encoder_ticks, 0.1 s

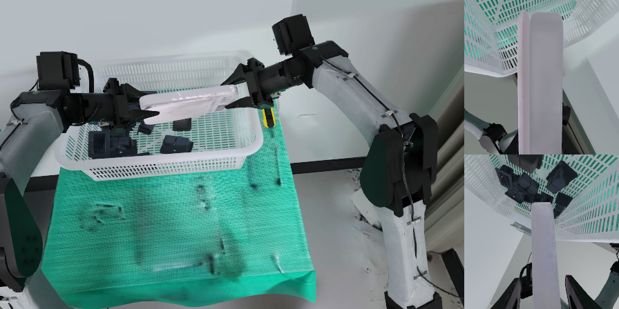R joints 19 130 124 -46 -52 103, 472 -3 229, 10 87 -49, -87 -16 -46, 47. L joints -1 103 85 -31 59 -106, 436 160 248, 32 -87 -38, 88 13 45, 29. Camera -86 29 815, 56 -4 -83, -7 -100 0
2267,3523,3456,1520,1460,3219,47,2039,3225,3017,1696,2725,843,29

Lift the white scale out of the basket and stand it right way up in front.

2274,3525,3443,1546,1483,3239,43,2039,3225,3017,1696,2725,843,5
